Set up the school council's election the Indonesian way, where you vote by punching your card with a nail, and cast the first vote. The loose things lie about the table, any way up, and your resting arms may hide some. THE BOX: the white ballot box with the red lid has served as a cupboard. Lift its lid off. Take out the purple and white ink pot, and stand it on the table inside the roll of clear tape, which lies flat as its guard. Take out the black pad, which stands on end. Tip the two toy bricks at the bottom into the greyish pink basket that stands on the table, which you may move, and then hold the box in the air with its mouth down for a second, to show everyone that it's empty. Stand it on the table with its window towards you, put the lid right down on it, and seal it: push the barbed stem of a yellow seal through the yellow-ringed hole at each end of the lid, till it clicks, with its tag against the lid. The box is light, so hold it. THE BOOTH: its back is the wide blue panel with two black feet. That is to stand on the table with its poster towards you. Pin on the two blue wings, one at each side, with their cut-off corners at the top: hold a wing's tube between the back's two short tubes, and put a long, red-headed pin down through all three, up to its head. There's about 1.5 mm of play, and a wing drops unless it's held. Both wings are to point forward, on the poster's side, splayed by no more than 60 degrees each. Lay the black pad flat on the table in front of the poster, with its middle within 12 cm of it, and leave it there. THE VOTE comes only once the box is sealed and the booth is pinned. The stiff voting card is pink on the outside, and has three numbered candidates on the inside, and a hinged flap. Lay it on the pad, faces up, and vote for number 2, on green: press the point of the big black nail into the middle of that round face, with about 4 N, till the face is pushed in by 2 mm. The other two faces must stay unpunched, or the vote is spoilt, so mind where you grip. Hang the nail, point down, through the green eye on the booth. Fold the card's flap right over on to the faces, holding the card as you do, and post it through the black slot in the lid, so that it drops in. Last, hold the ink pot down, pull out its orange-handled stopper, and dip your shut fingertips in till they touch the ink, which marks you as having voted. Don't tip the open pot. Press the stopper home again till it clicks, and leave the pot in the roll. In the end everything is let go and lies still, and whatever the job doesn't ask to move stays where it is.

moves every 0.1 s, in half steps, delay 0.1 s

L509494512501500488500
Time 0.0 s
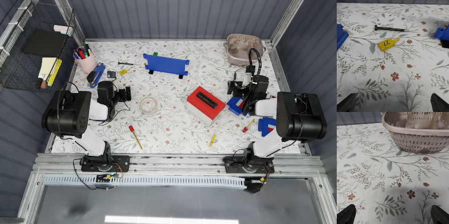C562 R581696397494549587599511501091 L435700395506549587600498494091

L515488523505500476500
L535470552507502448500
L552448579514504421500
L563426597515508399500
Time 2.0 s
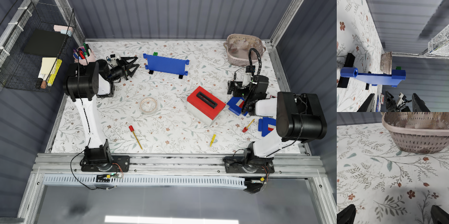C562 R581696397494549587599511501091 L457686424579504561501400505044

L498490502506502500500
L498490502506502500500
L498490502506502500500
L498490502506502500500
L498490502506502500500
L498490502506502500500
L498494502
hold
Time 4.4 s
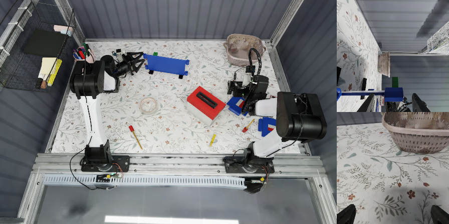C562 R581696397494549587599511501091 L464685430581500559501400499044

L510512507
L510510505
L508510504
L508510504
L510510503
L508512504
L508510504
L508510504
L510510503
L510510503
L510510503
L508510504
L508510504
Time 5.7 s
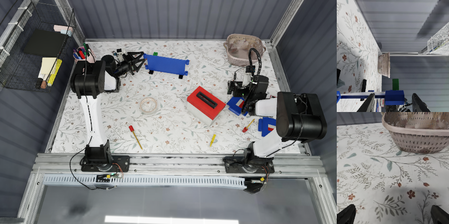C562 R581696397494549587599511501091 L464685431580500560501400499044

L508510502
L506508502
L504508502
L504508502
L506508502
L506508502
L506508502
L506508502
L504508502
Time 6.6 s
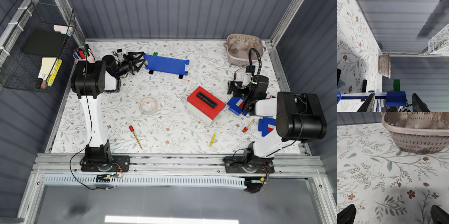C562 R581696397494549587599511501091 L465685431580501560501400500044

L504506502
L502504502
hold
hold
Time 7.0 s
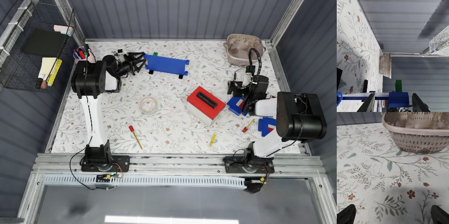C562 R581696397494549587599511501091 L465686431580502560502400500044

hold
R496484508500498498500 L502500500500500500460
R493466518502494496500 L500500500500500500460
R486418533504488494500 L500500498494500500477
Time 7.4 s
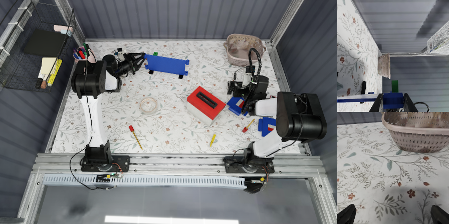C562 R581696397494550586599511501091 L465685432580500560502400497023

R476368547509482490500 L500492496492500500478
R466332540511478487500 L502462496492500500478
R461332518505474486500 L504434498492502500490
R455356484499472484479 L504426496
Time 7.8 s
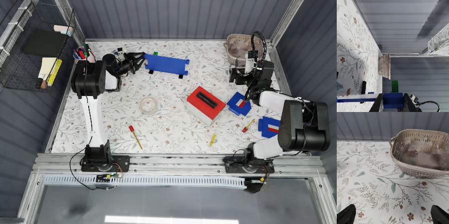C562 R579675404490544589600506508091 L466684432580502561503400500023

R452372462495470482479 L504416496
R438396455499462478489 L512394497514504509490
R428408460503456474500 L520370497527504521490
R407430475512442463500 L533326478546512546490
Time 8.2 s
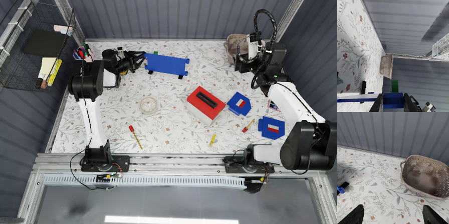C562 R572652401482541589598496522070 L466682432579510560507400507023

R391440486520432457500 L542294458562518567490
R372454495533420448500 L540294420570526575490
R360464503545412444500 L532318390568534577490
R352476500557408443500 L528372374562540579490
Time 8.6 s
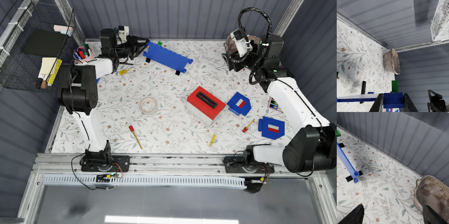C562 R556646399461539583582474551070 L473657427580520556536409481023

R347470494569406444500 L528416376554544581490
R349458482584406452500 L534448380556552583490
R350454472592408457500 L536460380562558585490
R354458459600410463500 L532462376566568579490
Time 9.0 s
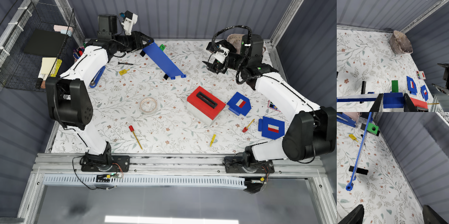C562 R534648397435534568542442569070 L479645412580540545560437450023

R355470449606410466500 L524460375568576575490
R363490451603414473500 L511452393561568555490
R372512457599420477500 L501452412552558539490
R402522467581438484500 L495456440537538522490
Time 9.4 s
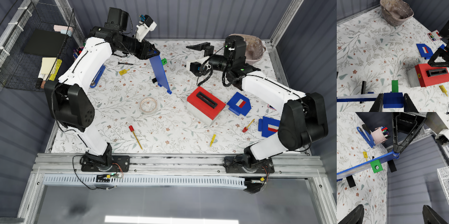C562 R512648391413520545503411545070 L484645397574560529553473420023

R425516474568452493500 L494452460528522509490
R459492482550470499500 L497446476524512499490
R477482489534480502500 L499440484524508493490
R488482491520488503500 L501436488522508491490
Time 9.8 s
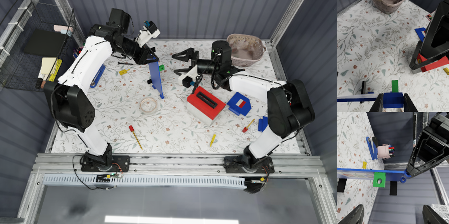C562 R502653388406515530490402519070 L483648393571566523546481413023

R492488494510492501500 L501434488522506491490
R492492496506494502500 L503434488521506489490
R492494496504494500500 L503434490521504489490
R492494496 L503434490521504489490
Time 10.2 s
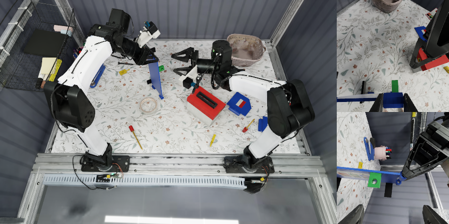C562 R501652388405513529490401513070 L483648392571567523545482413023

R494494496 L503434490521504489490
R494494496 L503434490521504489490
R494494498 L503434490521504489490
R494494498 L503434490521504489490
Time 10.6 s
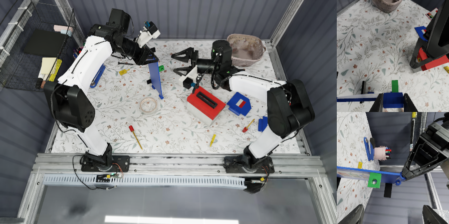C562 R501652388405513528490401512070 L483648392571567523545482413023

R494494498 L504438492519504489490
R494494498 L506452496516504491490
R494494498 L508470502510504491490
R494494498 L508486506506504494490
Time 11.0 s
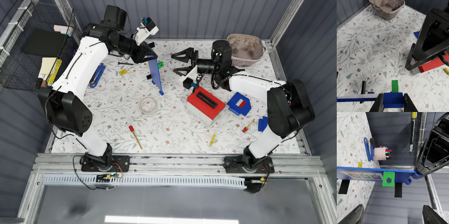C562 R501652387405513528490401512070 L483641391572563528545487412023

R494496500 L508490504504504494490
R496498500 L508490504504504494490
R496500500 L508490504504504494490
L508490504504504494490
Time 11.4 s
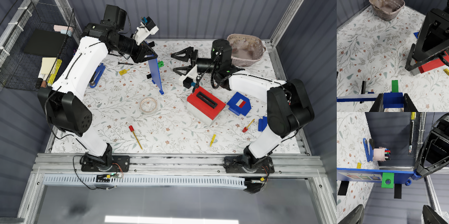C562 R501651387405513527490401511070 L483641391572563528545487412023

L508490504504504494490
L506492504504504496490
L504494504
L502498504
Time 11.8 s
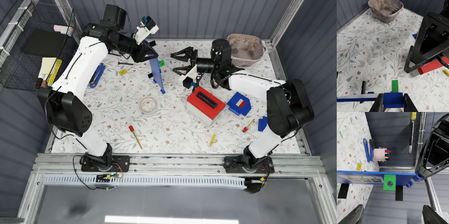C562 R500651387404513527490401511070 L483640391574562528544488411023

L502498504
L500498504
L500500504
R494502500 L500498504
R488504503498498502500 L500500504
R478508505 L500500504
R470508510498496504500 L500500504
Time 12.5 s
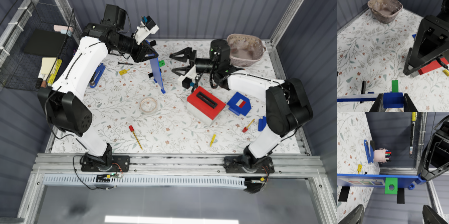C562 R499652387404514525489401512070 L484640391574561527543488411023

R467502512 L500500504
R469494512 L500500504
R473490511
R485488511
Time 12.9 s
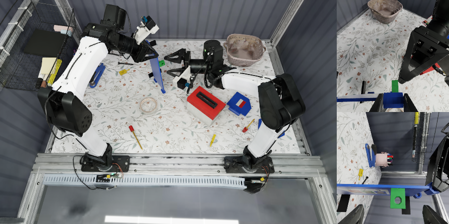C562 R493655388403514522489401513070 L484640391574561527543488411023

R489492513500506504500
R491494514500506502500
R487494515500506502500
R485494515500506502500 L500504502
